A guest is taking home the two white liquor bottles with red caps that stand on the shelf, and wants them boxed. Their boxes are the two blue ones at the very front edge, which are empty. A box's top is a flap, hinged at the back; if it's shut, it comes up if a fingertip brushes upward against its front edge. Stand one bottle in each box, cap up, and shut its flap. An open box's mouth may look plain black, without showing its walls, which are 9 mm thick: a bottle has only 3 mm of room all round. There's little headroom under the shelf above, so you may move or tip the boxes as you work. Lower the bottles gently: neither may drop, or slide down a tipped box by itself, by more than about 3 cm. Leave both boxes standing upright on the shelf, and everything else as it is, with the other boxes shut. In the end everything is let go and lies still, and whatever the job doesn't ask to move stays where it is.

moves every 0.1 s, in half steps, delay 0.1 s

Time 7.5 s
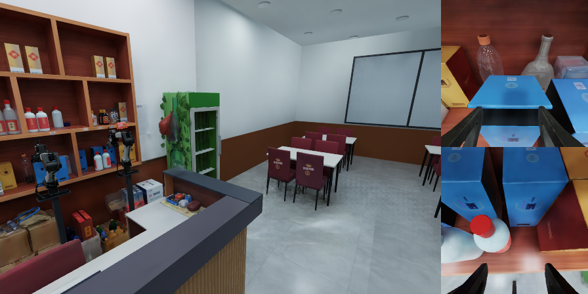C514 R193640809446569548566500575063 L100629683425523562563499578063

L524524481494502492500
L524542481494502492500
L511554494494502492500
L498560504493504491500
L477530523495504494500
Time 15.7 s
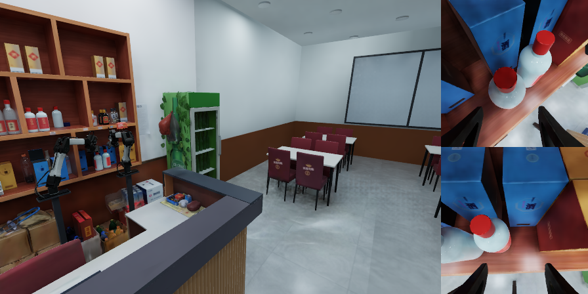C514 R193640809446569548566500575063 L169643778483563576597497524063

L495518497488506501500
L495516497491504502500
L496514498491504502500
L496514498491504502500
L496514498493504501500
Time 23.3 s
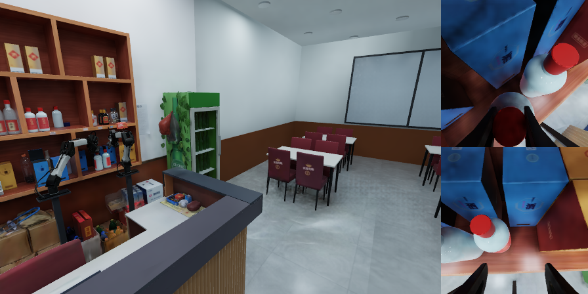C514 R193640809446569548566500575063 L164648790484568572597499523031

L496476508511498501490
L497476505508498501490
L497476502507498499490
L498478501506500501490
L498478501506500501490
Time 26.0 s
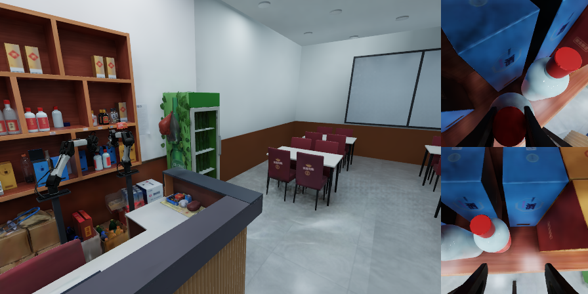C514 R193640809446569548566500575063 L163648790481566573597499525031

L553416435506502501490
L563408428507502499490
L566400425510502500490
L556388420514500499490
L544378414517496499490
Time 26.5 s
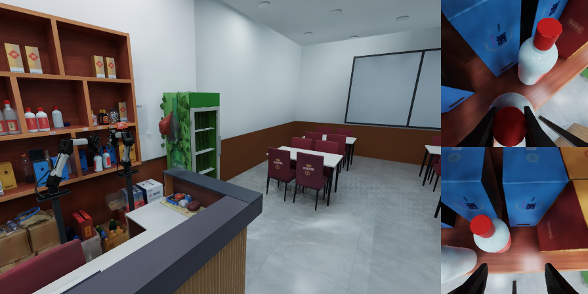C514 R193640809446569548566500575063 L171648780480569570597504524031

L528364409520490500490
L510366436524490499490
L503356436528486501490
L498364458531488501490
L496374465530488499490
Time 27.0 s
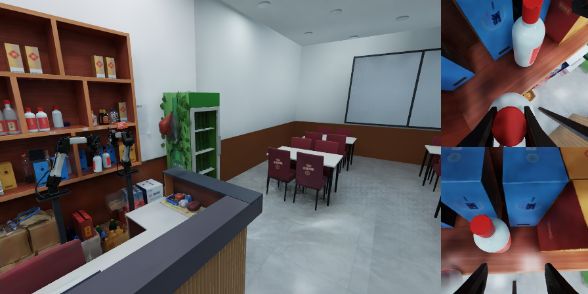C514 R193640809446569548566500575063 L177644767479571567597506525031

L503372449528488501490
L507370428527486502490
L505374435527490502490
L502378448526492500490
L497374444528488501490
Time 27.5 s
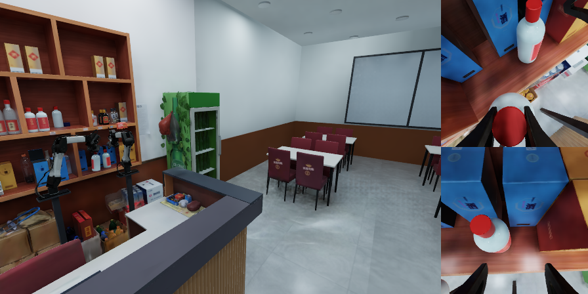C514 R193640809446569548566500575063 L179638759475569568596507528031

L494374431530484502490
L494382428525484503490
R499500498 L490374419528484501490
L478368418531482501490
L471370418534480501490
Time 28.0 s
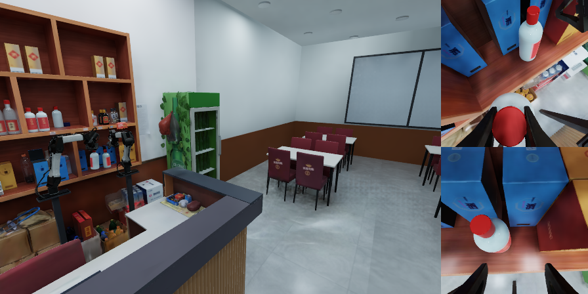C514 R193640809446569548566500575063 L181630750472566570595507531031

R493502498500498500500 L463368414535478503490
R488504494500496500500 L461368411535476503490
R487506493500494500500 L460372414535476503490
R483508491501494502500 L459374410535476503490
R478510492502494503500 L457378407537476502490
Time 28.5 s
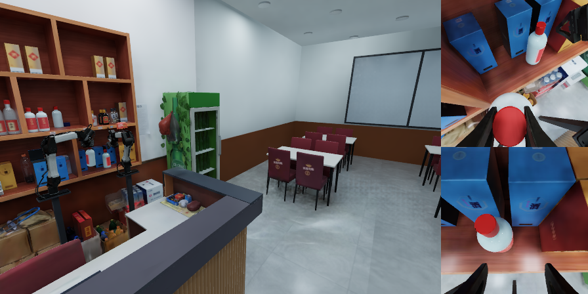C514 R191640808445569547565500576063 L178617736467558574592504538031

R477512490502492503500 L455384408534476501490
R478514492502494503500 L450384407534476501490
R477512493502494503500 L445386408536474500490
R477512493502494503500 L446392412534474501490
R477512493502494503500 L441394412537476499490
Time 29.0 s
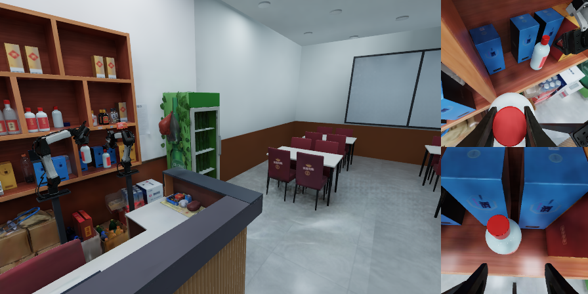C514 R188642805442568544561500579063 L175607724463552577590500543031

R475514491502494503500 L434398410536476497490
R479512493502494503500 L437406420535478496490
R481510495502494503500 L437408420533478497490
R483508498 L441416425533478497490
R483508495 L446422431532480495490
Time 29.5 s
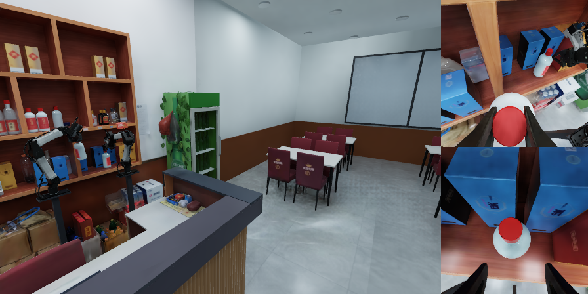C514 R184644803439567543557500582063 L169597711460545580588493547031

R488508497 L453430443530482496490
R493508501501498502500 L455434449528482496490
R497508505 L460438455528484496490
R498508504 L464440457526484495490
R497506502 L465438459526486495490
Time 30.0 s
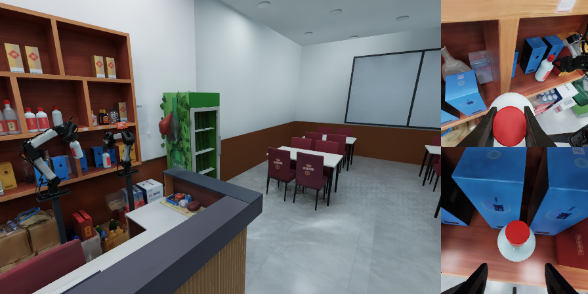C514 R182644802438566542556500583063 L165592704459541582587489548031

R497506502 L466438460526486495490
R497506502 L466440466526486495490
R500506503 L473440473527488492490
R500506503 L483440478525492490490
R500506503 L489442483526496487490
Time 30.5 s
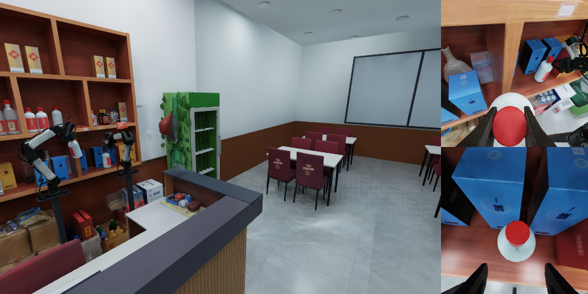C514 R182644802438566542556500583063 L164591702460539583587488548031

R500506503 L489442486524496489490
R498506501 L488442484524494489490
R498506501 L488442484524494489490
R498502501 L485442484524494489490
R500502503 L486442486524494489490
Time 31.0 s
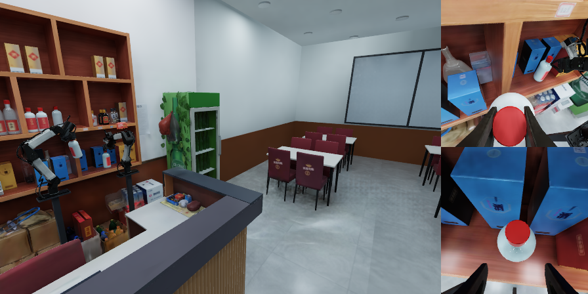C514 R182644802438566542556500583063 L164591702461540583587487547031

L488442484524494489490
L485442484524494489490
L485442484524494489490
L485442484524494489490
L485442484524492489490
L485440484525492490490
L485442484524492489490
L485442484524492489490
L500500500500500500490
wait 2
L497496500
L492478496510496497490
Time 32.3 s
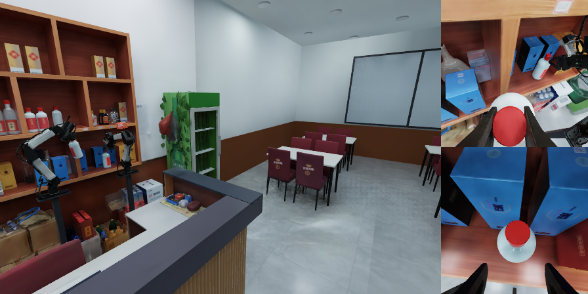C514 R182645802438566542556500583063 L165591701463541583588487546031

L486450488522492493490
L483436485528490491490
L480438485528488491490
L480438485528488491490
L480440488527488492490
L481442489525490490490
L483442491525490490490
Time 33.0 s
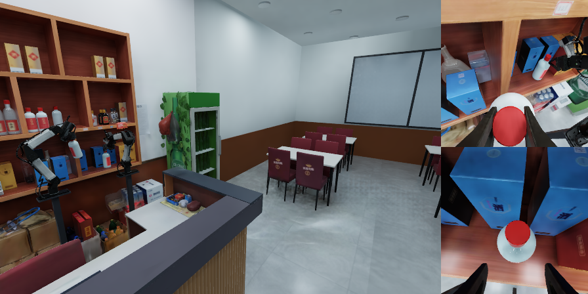C514 R182645802438566542556500583063 L165591701462540584588487546031

L484442490525490490490
L484442490525490490490
L483442491525490490490
L483442491525490490490
L484442490525490490490
L484442490525490490490
L483442491525490490490
L483442491525490490490
L483442491525490490490
L500500500500500500490
hold
hold
hold
hold
hold
R499500498
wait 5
L497492500504498499490
L493478498510496497490
L489472496512494496490
L489472496512494496490
L489472496512494496490
L490472497512494496490
L490472497512494496490
L490472497512494496490
L490474497512494496490
L490474497512494496490
L490476497512494496490
L493478498509496495490
L493480498509496495490
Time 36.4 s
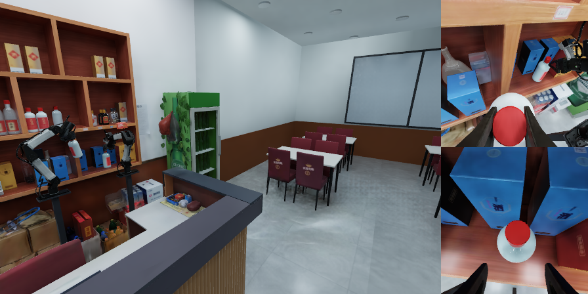C514 R182645802438566542556500583063 L164590701462539584587486547031

L495482497508496497490
L496484498508496497490
L496484498508496497490
L494486499508496497490
L496486498508498497490
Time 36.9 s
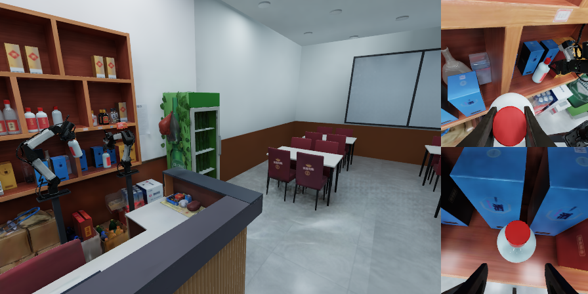C514 R182645802438566542556500583063 L164589701461538584587485547031

L496486498508498497490
L496486498508498497490
L496488498506498498490
L497488500506498498490
L497490500
L497492500
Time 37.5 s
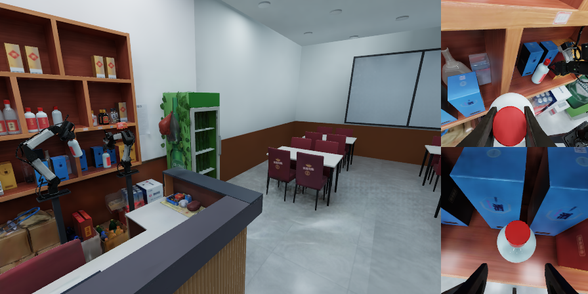C514 R182645802438566542556500583063 L164588701461537584587484547031

L497492500
L497492500
L497492500
L498492501
L498492501
L498492501
L498492501
L498492501
L498494501
L498494501
L500496500
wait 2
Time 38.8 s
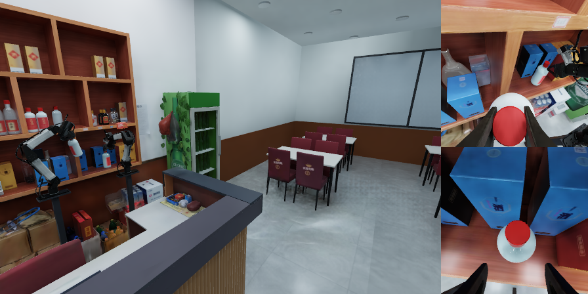C514 R182645802438566542556500583063 L164588701461536585586483547031

hold
L476492489505492496490
L453486479508484494490
L432482469512476493490
L419480465514472492490
L414488468511466494490
L413496480508462497490
L446508496502474499490
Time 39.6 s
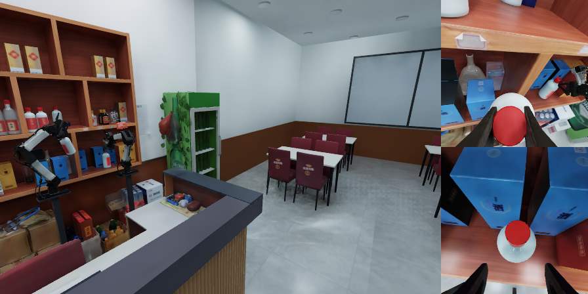C514 R182645802438566542556500583063 L147582693445530578574475563031

L450512504499474498490
L445514508500472497490
L454516513499478496490
R498500501 L448520508498474497490
R498500504 L445526508495474497490
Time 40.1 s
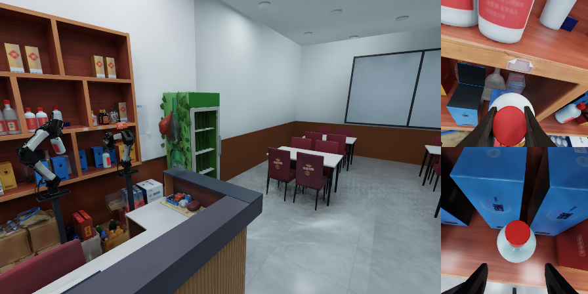C514 R182645802438566542556500583063 L135581689429528565559473576031

L456528515495480497490
R489504509499500498500 L449530510495476497490
R480508513 L445534508495476497490
R480504513 L454534513493480495490
R472496519501500502500 L448538508493478495490
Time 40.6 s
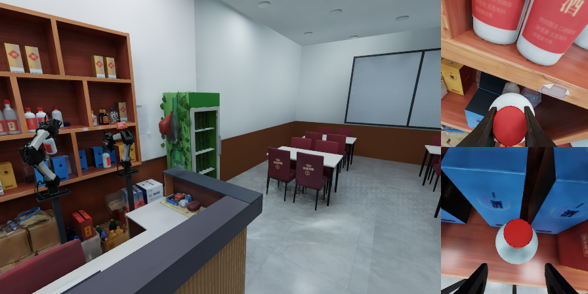C514 R181650803441570540556500583063 L121581682415527546538471588031

R467488523501502504500 L449538507493480495490
R469484522 L459538512495486494490
R470480521502502506500 L461538513493486495490
R472476519503500508500 L467538516495490494490
R472474519503502508500 L465538517495490494490
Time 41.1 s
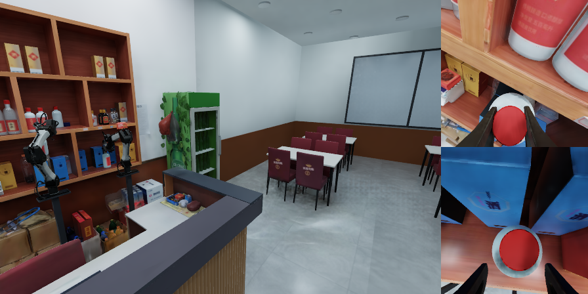C514 R178653805442572539556500583063 L113582678409527533525471593031

R477476516502502506500 L472538519495494494490
R478476515502500506500 L476538524494496492490
R480476516502502506500 L478538527494498492490
R478478515502502506500 L477536526494498492490
R480478513502500506500 L477536526495498494490
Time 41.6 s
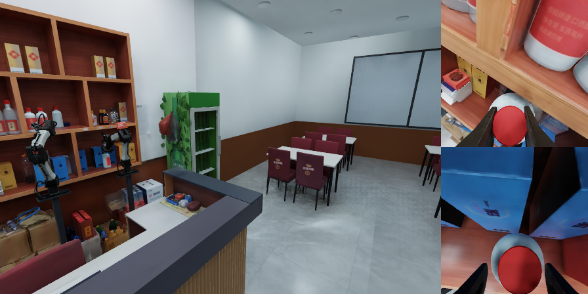C514 R175653807443572539556500583063 L109583675407527524516472595031

R480476513503500508500 L480536526495500494490
R480474513503502508500 L480534526495500494490
R481474512503502508500 L480534526494500492490
R484474512503502508500 L484532528494502492490
R487474510503502508500 L488532530495504494490
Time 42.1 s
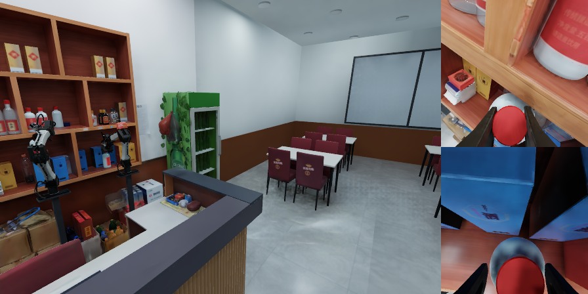C514 R174654808443573538556500583063 L106584674406528519511473596031

R487474510503502508500 L492528529497506492490
R487474510502500506500 L494526528498506494490
R489476509502502506500 L494528528497506492490
R489476509502500506500 L494528528497506492490
R491476507502500506500 L494528528497506492490
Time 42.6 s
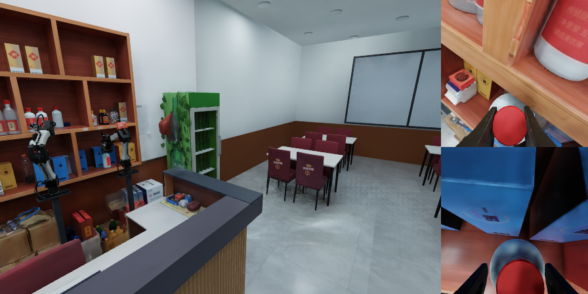C514 R173654808443572539556500583063 L105584674406528518510473596031

R491476507502500506500 L494528528497506492490
R491476507504502505500 L494528528497506492490
R491476507504502505500 L494526525498506494490
R491476507502502506500 L496524524498506494490
R492476509502502506500 L496524524498506494490
R491476507502502506500 L496524524498506494490
R489476506502500506500 L496524524498506494490
R491476507502500506500 L496524524498506494490
R491476507502502506500 L496524524498506494490
R491476507502500506500 L496524524498506494490
R491476507502502506500 L496524524498506494490
R491476507502500506500 L496524524498506494490
R491476507504502505500 L496524524498506494490
R491476507502502506500 L498532530492508493490
R491476507502502506500 L498540537488508494490
R491476507502502506500 L498540537488508494490
R489476506502500506500 L498548540484506492490
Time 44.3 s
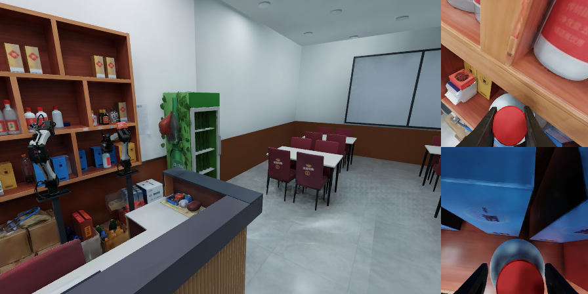C514 R173654808443572539556500583063 L105585675406528518510474596031

R491476507502500506500 L497552541481506492490
R491476507502502506500 L498556542481506492490
R489476506502500506500 L497562545480508490490
R491476507502502506500 L496566547479508489490
R491476507502502506500 L496562544480510488490
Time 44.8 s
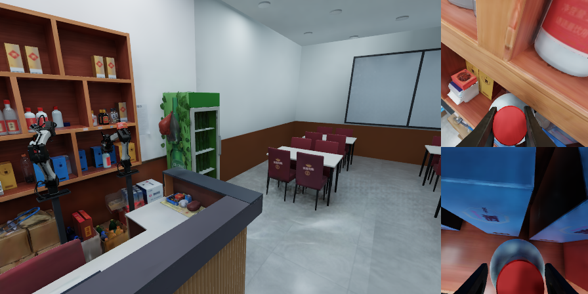C514 R173654808443572539556500583063 L104589677406530515509480598031

R491476507502502506500 L503542526488508491490
R489476506502500506500 L505524509493504495490
R491476507502500506500 L504516502495502497490
R491480505 L504514502
R494484505 L504514502494502499490
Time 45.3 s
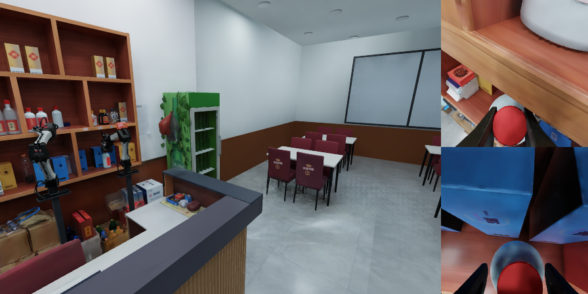C514 R173653809442572539556500583063 L104593680407534516511482598031

R494484505 L504514502494502499490
R494484505 L504516502494502499490
R494484505 L503514500493502498490
R494484505 L503514500493502498490
R494484505 L504512499493502498490
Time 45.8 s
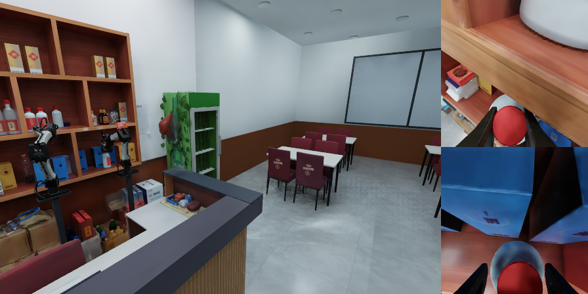C514 R173653809442571539556500583063 L103593681407534516511482598031

R495488504 L506512501493502498490
R497494502 L504512499493502498490
L504512499493502498490
L504512499493502498490
L504512499493502498490
L504512499493502498490
L504512499493502498490
L507522499492502496490
L509532498489504496490
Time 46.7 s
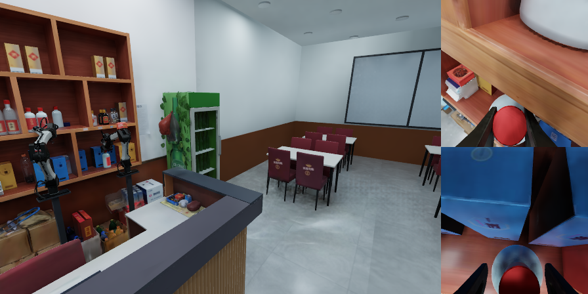C514 R172651809441570540556500583063 L103593681407534516511482598031

L514534492491506495490
L518528481493506495490
L525514470499506498490
L532510460500508500490
L534514456500510500490
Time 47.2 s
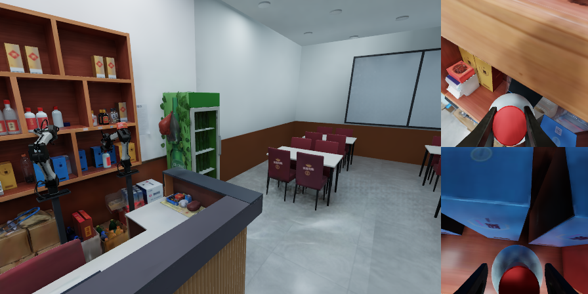C514 R172651809441570540556500583063 L105598680408535517512484598031

L532516457499508498490
L529520459497508500490
L529522462496508498490
L527528461494508499490
L524528463493508498490
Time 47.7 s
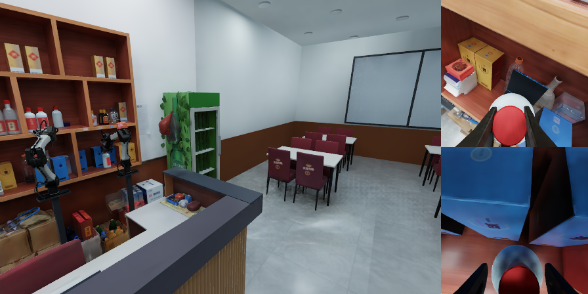C514 R172651809441570540556500583063 L111598673408532524518478596031

L517526474490506497490
L514528479490506497490
L514528482490506497490
L515530480490506497490
L512526486490506497490
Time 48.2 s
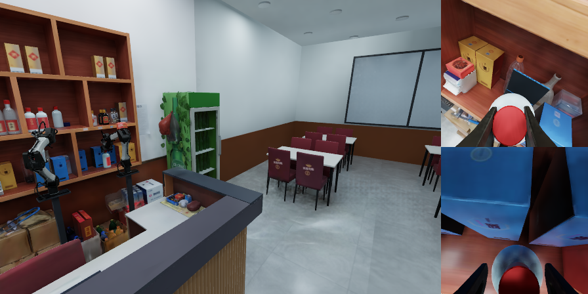C514 R172651809441570540556500583063 L113599669409530528520475595031

L510526490488504497490
L509530493485504497490
L508534497483504495490
L506536498483504495490
L505532496483502495490
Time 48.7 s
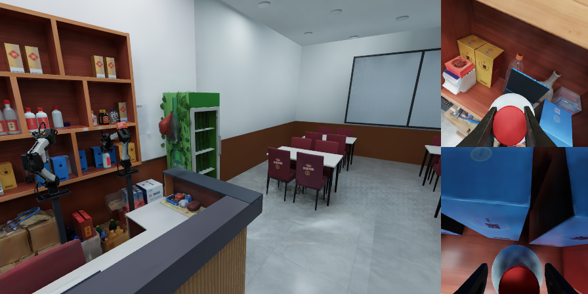C514 R172651809441570540556500583063 L115601668409530529522475594031

L505528496486502496490
L503524495488502497490
L503522495488502497490
L503522495488502497490
L503518495490502497490
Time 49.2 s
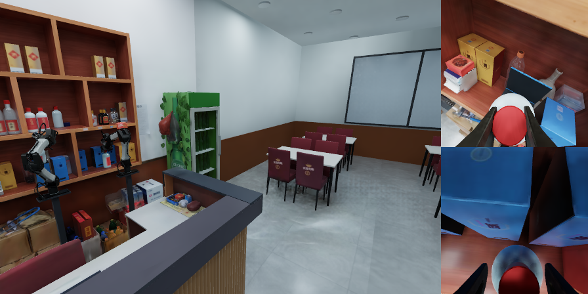C514 R172651809441570540556500583063 L115602668410531529522477595031

L503518495490502497490
L503518495490502497490
L503518495490502497490
L503518495490502497490
L503516495490502497490
L503512498490502497490
L503508498493502498490
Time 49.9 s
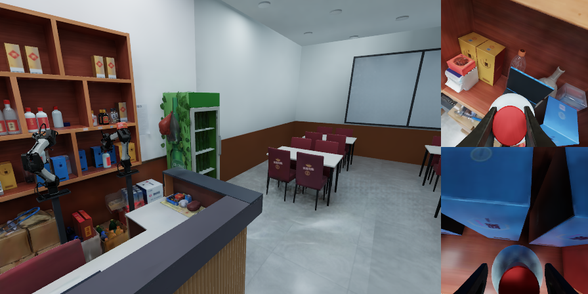C514 R172651809441570540556500583063 L115604667410533528522479595031

L503506500
hold
hold
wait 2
L506512501496504495490
L508522501493508491490
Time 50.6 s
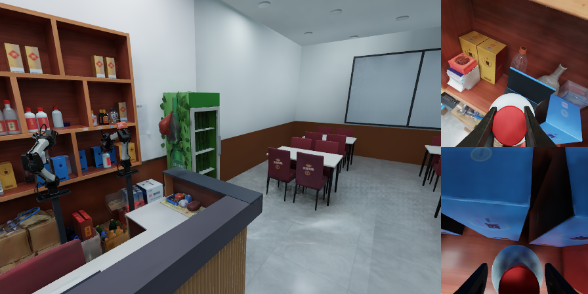C514 R172651809441570540556500583063 L115604667410534528523481596031

L505530503494504487490
L499536508497498487490
L489540511503490488490
L480542516506482488490
L472544517509474488490
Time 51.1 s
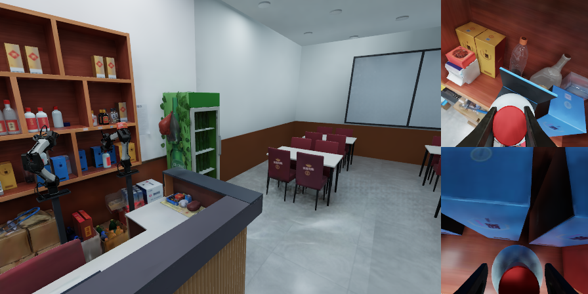C514 R172651809441570540556500583063 L116610668413540528523483596031

L468540518511470491490
L463548521510468490490
L460554524510466490490
L456550532504478489490
L457544536500488490490
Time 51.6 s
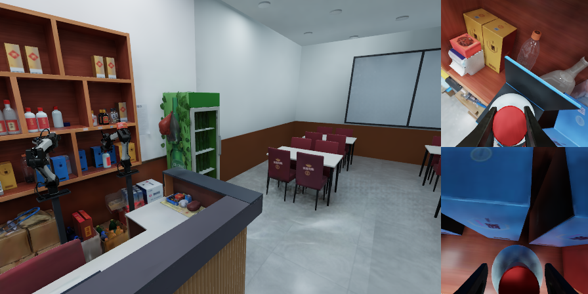C514 R172651809441570540556500583063 L110618672412545514506480598031

L457534542496502488490
L457526549493512488490
L456524555491520489490
L457522559489526489490
L460526559489528489490
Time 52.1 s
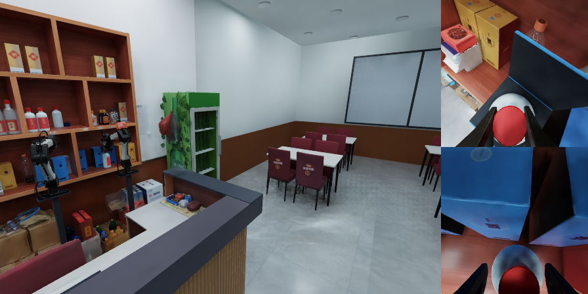C514 R172651809441570540556500583063 L102625679415552511504484599031

L462534558487530487490
L462534555489530489490
L464536551490528487490
L466538547490526487490
L468538543492524486490
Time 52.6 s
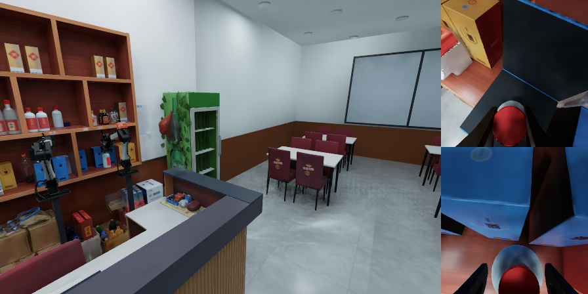C514 R172651809441570540556500583063 L095633686421559516515493599031

L479526532494520489490
L484524525494518489490
L486518521497516492490
L483516521499514493490
L484514518501512494490
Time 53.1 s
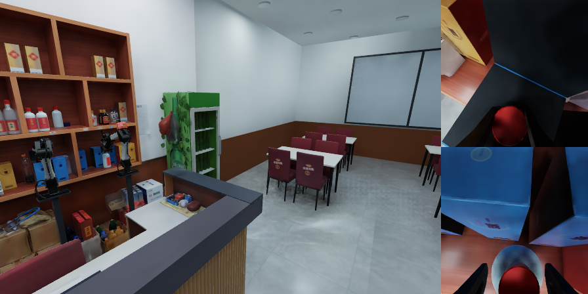C514 R172651809441570540556500583063 L091640689427566517522499598031

L486514514499508496490
L489512511500506497490
L491518507
L491522505499504496490
L492526503498502497490
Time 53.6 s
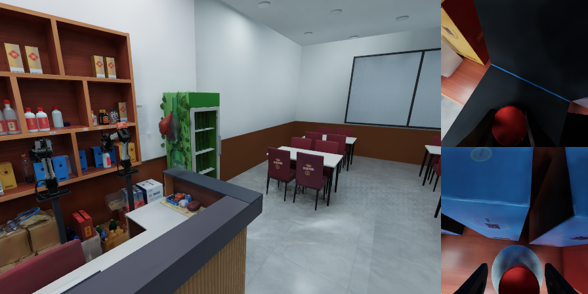C514 R172651809441570540556500583063 L090642690427566518523499597031

L495524504496504495490
L497524502496504495490
L497526502496504495490
L497526502496504495490
L498526501495504494490
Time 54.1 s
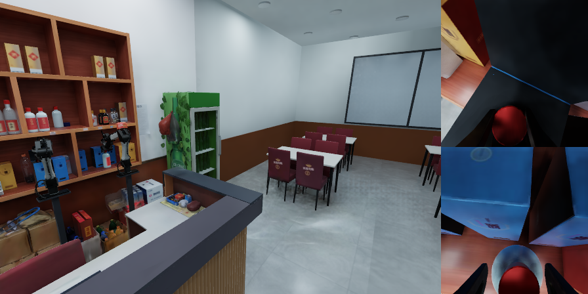C514 R172651809441570540556500583063 L090642690427566518522498597031

L498526501495504494490
L498524501495504494490
L498524501495504494490
L498524501495504494490
L498524501495504494490
L498524501495504494490
L498524501495504494490
L498524501498504494490
L498524501498504494490
L500522503498502494490
L500522503498502494490
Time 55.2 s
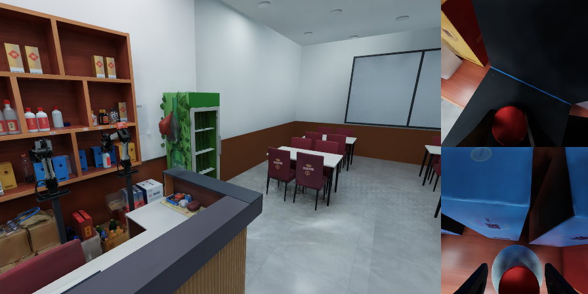C514 R172651809441570540556500583063 L089642690427566518524499597031

L501522502
R500500500500500500460 L506522498497502492490
R500500500500500500460 L511522494493502491490
R498498501500500500460 L512522493493502491490
R497496500501500502468 L512522493493502491490
